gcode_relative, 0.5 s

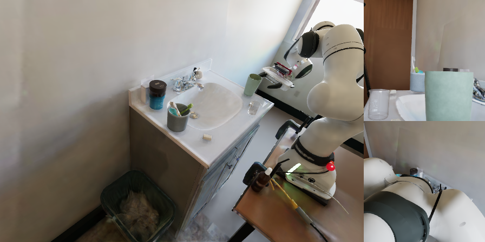R 345 -355 66, 29 96 -1, 95 -29 4, 90. Camera 117 742 579, 41 -63 -66, -75 -65 15

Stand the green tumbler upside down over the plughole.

G91 G1 X0.6 Y-0.3 Z0.8 A0.1 B-0.1 C0.2 S90.2
